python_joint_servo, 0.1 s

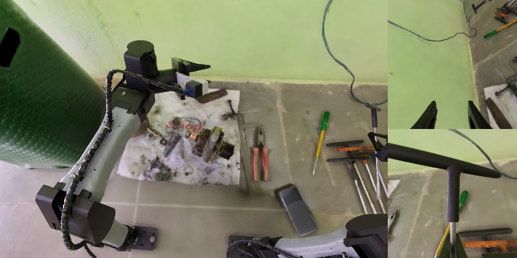R joints -56 124 112 -53 -52 -44, 390 -564 184, 80 23 -55, 13 -97 -21, 5. L joints -11 107 97 -9 54 71, 477 -2 329, 40 -90 -19, -59 -8 -80, 39. Camera 148 2 756, 35 4 -93, 8 -100 -1
right.servo_j([-0.970, 2.163, 1.962, -0.921, -0.913, -0.771])
right.gripper.move(0.005)
left.servo_j([-0.194, 1.868, 1.695, -0.162, 0.937, 1.233])
left.gripper.move(0.039)

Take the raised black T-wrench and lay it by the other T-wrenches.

right.servo_j([-1.082, 2.265, 2.066, -0.974, -0.836, -1.018])
right.gripper.move(0.000)
left.servo_j([-0.160, 1.813, 1.681, -0.282, 0.858, 1.141])
left.gripper.move(0.040)
